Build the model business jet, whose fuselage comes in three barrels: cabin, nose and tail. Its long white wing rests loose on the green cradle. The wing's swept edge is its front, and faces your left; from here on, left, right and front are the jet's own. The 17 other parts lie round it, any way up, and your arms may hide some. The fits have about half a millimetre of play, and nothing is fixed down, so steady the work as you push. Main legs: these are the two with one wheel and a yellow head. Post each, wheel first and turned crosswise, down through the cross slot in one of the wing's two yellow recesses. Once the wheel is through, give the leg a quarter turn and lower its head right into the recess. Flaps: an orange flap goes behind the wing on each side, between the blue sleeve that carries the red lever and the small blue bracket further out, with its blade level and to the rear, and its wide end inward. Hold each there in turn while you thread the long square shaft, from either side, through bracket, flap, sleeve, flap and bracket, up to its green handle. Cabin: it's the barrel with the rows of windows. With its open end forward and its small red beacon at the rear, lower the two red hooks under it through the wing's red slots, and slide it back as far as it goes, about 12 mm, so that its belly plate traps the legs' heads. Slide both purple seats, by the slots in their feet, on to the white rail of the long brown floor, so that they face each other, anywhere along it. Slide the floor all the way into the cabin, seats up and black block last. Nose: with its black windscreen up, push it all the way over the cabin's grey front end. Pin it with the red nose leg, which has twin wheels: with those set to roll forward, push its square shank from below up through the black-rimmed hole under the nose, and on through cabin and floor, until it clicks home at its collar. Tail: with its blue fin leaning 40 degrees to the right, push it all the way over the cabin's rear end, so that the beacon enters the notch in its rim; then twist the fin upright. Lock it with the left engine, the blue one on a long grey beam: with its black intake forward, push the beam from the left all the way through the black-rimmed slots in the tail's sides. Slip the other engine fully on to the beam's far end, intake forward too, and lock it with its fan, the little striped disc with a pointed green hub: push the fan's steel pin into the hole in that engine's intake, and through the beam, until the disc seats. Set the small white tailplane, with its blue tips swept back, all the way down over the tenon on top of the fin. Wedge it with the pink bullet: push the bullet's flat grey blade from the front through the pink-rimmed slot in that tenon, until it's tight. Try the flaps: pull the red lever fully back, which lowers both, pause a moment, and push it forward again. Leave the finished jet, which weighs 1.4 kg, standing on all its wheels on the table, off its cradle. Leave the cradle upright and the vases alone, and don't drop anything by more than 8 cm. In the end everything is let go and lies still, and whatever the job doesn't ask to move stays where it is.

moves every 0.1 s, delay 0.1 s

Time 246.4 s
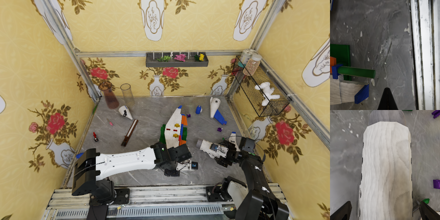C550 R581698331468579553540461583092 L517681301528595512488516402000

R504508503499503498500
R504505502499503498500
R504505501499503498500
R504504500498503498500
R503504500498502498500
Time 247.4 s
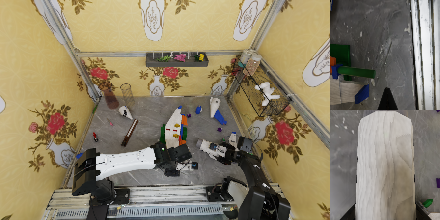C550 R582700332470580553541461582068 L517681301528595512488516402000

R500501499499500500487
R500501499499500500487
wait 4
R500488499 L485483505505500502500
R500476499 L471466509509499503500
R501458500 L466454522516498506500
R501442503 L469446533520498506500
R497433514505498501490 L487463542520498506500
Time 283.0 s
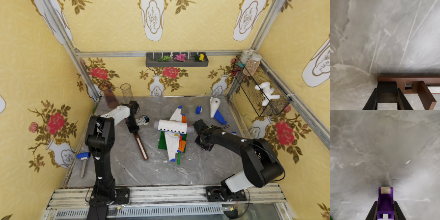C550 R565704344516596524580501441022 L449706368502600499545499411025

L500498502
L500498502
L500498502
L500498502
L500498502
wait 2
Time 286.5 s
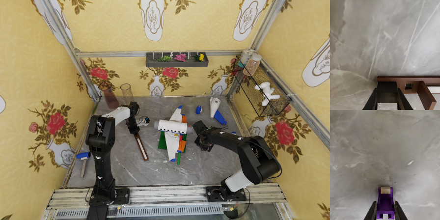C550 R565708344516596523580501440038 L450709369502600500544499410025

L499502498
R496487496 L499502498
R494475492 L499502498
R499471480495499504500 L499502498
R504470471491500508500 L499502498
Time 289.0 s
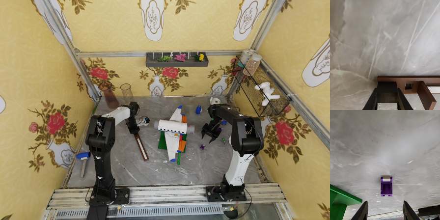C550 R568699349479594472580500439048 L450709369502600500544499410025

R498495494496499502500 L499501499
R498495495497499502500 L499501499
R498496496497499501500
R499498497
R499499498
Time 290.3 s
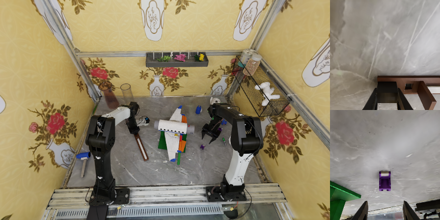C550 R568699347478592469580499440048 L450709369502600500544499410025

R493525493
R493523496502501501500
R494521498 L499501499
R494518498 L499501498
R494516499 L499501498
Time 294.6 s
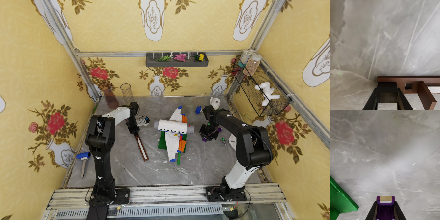C550 R566695351496600501588504453022 L450709369502600500544499410025

R510457529529492486490
R503454533529491487490
R499453535530490488490
R495458532527491490490
R495461529524493492490
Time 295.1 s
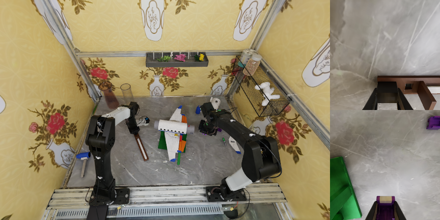C550 R564684358505596529594506465022 L450709369502600500544499410025

R495464526521495493490
R495466523520495494490
R492464522521495495490
R490461521522495495490
R489460521522496496490
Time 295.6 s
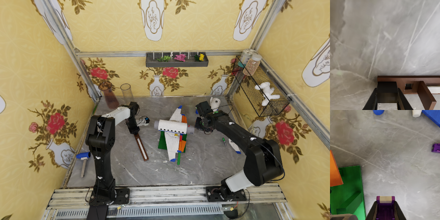C550 R558679363506590544597506475022 L450709369502600500544499410025

R489460520521496496490
R487462519521496497490
R483463516521495498490
R481464515521495498490
R482464514520496499490
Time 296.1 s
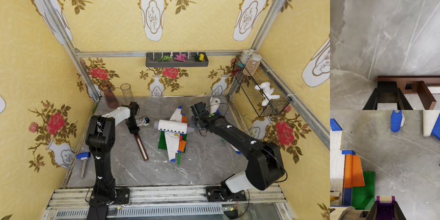C550 R550674366505582557599506484022 L450709369502600500544499410025

R484464514519497501490
R482464513518497503490
R480463514517496505490
R478463513517495507490
R475464513516494508490
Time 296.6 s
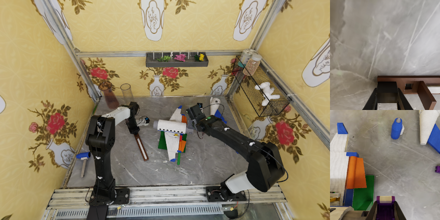C550 R550673366511578562599499485022 L450709369502600500544499410025

R472463513517494510490
R470463513516493511490
R468463513516493512490
R468463513515492512490
R468463513515492513490
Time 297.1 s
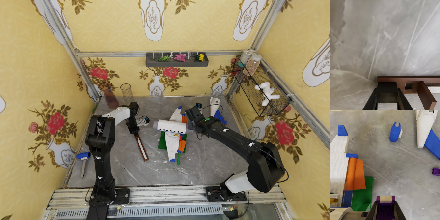C550 R550673366513575564599495485022 L450709369502600500544499410025

R468464513514492514490
R468464513514492514490
R468464513514492514490
R468464513514492514490
R469466513513493514490
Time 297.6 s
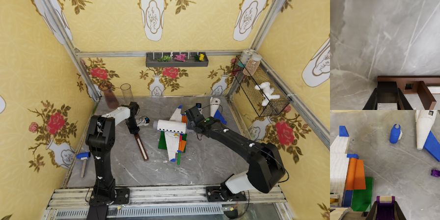C550 R549672366513574565599495486022 L450709369502600500544499410025

R470468513513493514490
R470468513513493514490
R470468513513493514490
R470468513513493515490
R470469513512494515490
R470468513512494515490
R470468513512494514490
R470468513512494514490
R470469513512494514490
R470469513512494515490
R500500500500500500490
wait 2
R497496503
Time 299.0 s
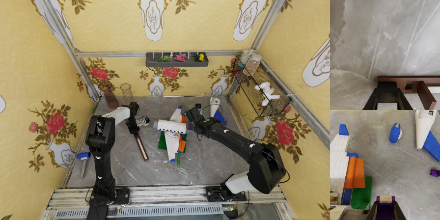C550 R549672365514575565599494486022 L450709369502600500544499410025

R497496503
R497496503
R497496503
R497496503
R497496503
R497496502
R498496502
R498496503
R501486504
R505476505
R507465506
R510457506502501500490
R513447500501502497490
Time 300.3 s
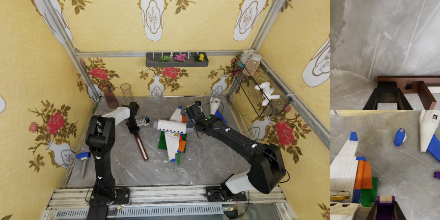C550 R545663368506573568599501490022 L450709369502600500544499410025

R515444490498502494490
R505461480499500493490
R494484472499498492490
R488506466499497491490
R503509476499501491490
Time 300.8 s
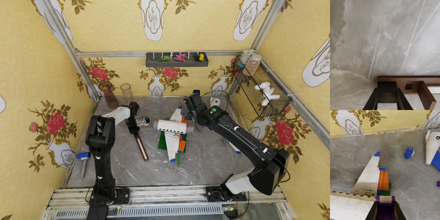C550 R534646363496570571600505500022 L450709369502600500544499410025

R506507480503503492490
R503504481506503493490
R494504477508502494490
R499501485507503495490
R500500489508504496490
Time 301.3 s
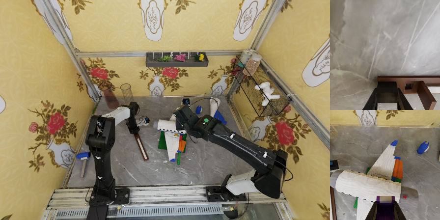C550 R523649352489568572599504512022 L450709369502600500544499410025

R498499489509504497490
R491501484511502497490
R498500489509503497490
R499499492510504497490
R497497492511504498490
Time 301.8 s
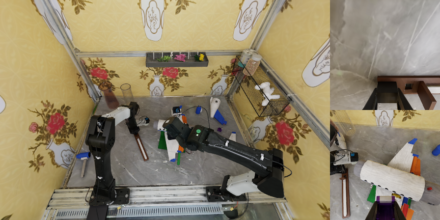C550 R512650345481563575598506520022 L450709369502600500544499410025

R490499488512502497490
R496501493509503496490
R496503496510504496490
R493506496510504496490
R485508491511502496490
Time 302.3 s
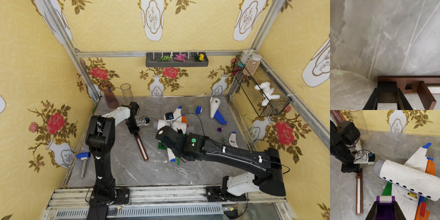C550 R501648336471555579595509529022 L450709369502600500544499410025

R492508495509503495490
R493507498510504496490
R492506498511504496490
R485507493512502496490
R492508497510503495490
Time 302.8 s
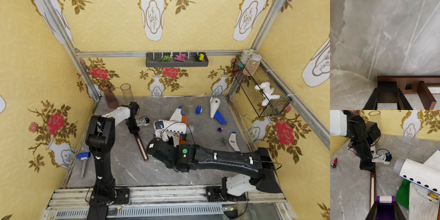C550 R488649327461548579592510539022 L450709369502600500544499410025

R491507499511503495490
R489505499512503495490
R482506494513501495490
R490506499511503495490
R494514504510504496490
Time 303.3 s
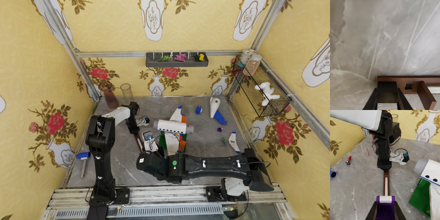C550 R476652318453542578587507548022 L450709369502600500544499410025

R498521508510505497490
R498530507510505496490
R503542509508506494490
R509546513507507495490
R514546516506508496490
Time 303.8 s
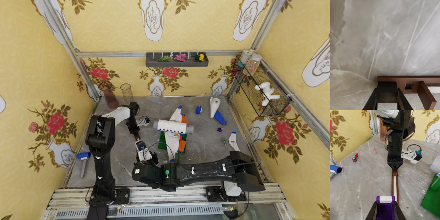C550 R471662315450538578585506552022 L450709369502600500544499410025

R515534517506509497490
R514533517506509497490
R514535517506509497490
R516544516505509496490
R517538516505508495490
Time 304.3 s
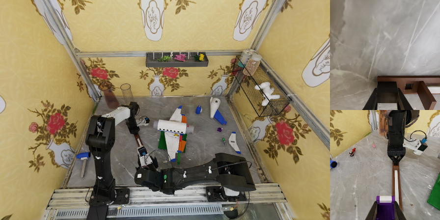C550 R470677315450537578585507552022 L450709369502600500544499410025

R517535516505508496490
R516530515505508497490
R516535516505508497490
R517541516505508495490
R518539517505508495490
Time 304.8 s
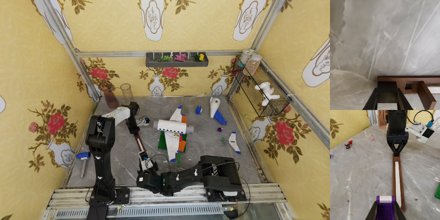C550 R470690315450537578585507552022 L450709369502600500544499410025

R518533518505509495490
R519520518505509496490
R519517518505509496490
R520517518505509495490
R521521518505509494490
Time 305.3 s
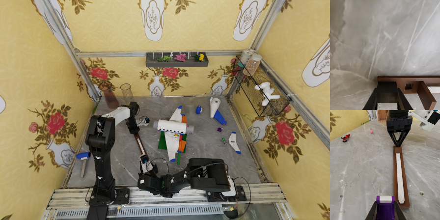C550 R469697315449535578585508552022 L450709369502600500544499410025

R523520518505509493490
R523517519505509493490
R523515519505509493490
R522516519505509493490
R523519519504509492490
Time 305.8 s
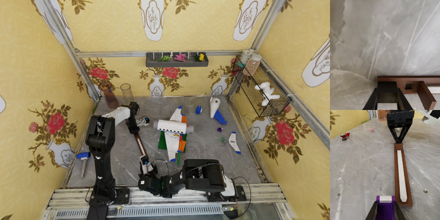C550 R468701315449535578585509552022 L450709369502600500544499410025

R523519519504509492490
R523515519504509492490
R522512518504509493490
R522509518504509493490
R522509518504509493490
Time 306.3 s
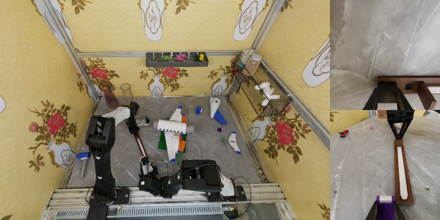C550 R468704315449535578585508552022 L450709369502600500544499410025

R522509518504509493490
R522509518504509493490
R521509516504508493490
R517507513503506494490
R511505507503503496490
R505502502502501497490
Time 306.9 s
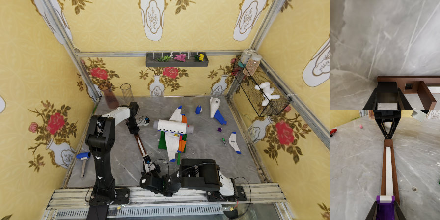C550 R474706320456535583589502546022 L450709369502600500544499410025

hold
R499499499
R498499499
R498499499
R498499499
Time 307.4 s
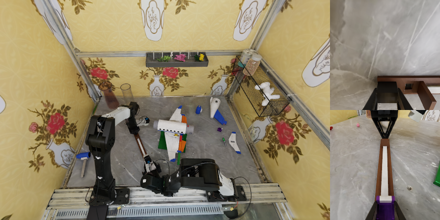C550 R474706320458535584589500545022 L450709369502600500544499410025

R498499499
R498499499
R498499499
R498499499
hold
R498500498498500501490
R498501495496499501490
R498501496496499501490
R497500496497499501490
R497498496
R496497496
R496497497
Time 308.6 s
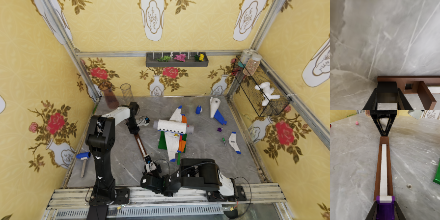C550 R475707320458536583589500545022 L450709369502600500544499410025

R496497497
R496496497
R496496497
R496495498
R496494499
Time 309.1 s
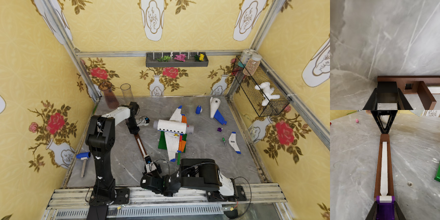C550 R475708319458538582589500546022 L450709369502600500544499410025

R497494500
R498495500
R499495500
R500498500
hold
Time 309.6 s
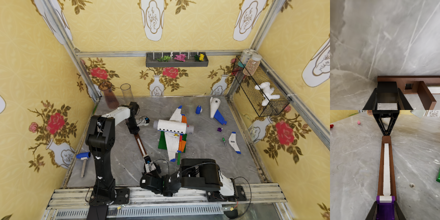C550 R474707319457537582589502546022 L450709369502600500544499410025

hold
hold
R501500500
R502500501500501499490
hold
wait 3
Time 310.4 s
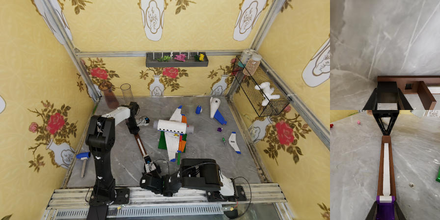C550 R474707319457538582589501546022 L450709369502600500544499410025

hold
R499499504500501500508
R499499507
R499499507
R499501508
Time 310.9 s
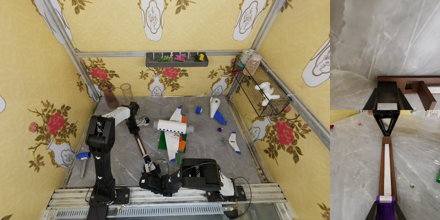C550 R473706319457538582589502546022 L450709369502600500544499410025

R498501510
R499502510
R499503507
R500505504
R500505503
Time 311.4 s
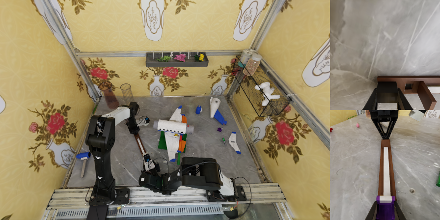C550 R473705321458537583590503544022 L450709369502600500544499410025

R500505503
R500505503
R500505503
R500504502
R500504501
